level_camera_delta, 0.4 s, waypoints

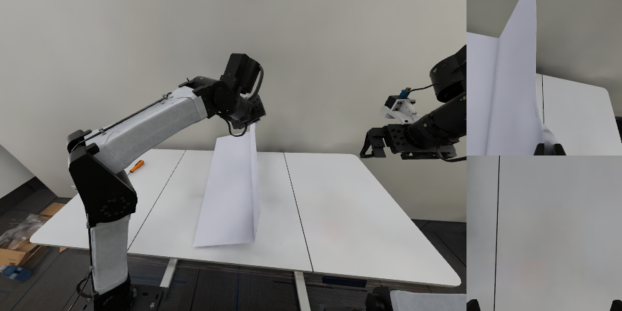R 371 256 315, 5 88 48, 100 -1 -9, 95. L 62 223 497, 40 53 75, 87 -48 -12, 8. Camera 567, -3 61 79, 100 4 0

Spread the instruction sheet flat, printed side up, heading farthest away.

R500500500 L470441501485502473492
